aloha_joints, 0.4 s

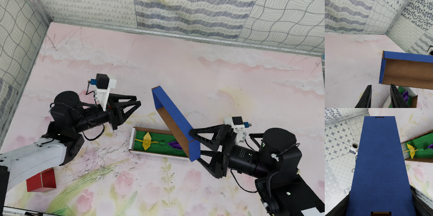R joints 20 74 40 5 -50 84, 278 -59 207, 25 92 -30, -37 -19 -91, 85. L joints -8 97 36 46 45 -17, 390 127 147, 56 -80 -18, -66 -57 49, 29. Camera 150 12 767, 35 4 -94, 15 -99 1
[-0.143, 1.693, 0.623, 0.807, 0.787, -0.297, 0.33, 0.350, 1.288, 0.701, 0.091, -0.878, 1.468, 0.98]

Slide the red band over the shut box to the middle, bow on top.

[0.006, 1.435, 0.715, -0.168, 0.734, -0.095, 0.34, 0.290, 1.534, 0.878, -0.176, -1.058, 0.546, 0.90]
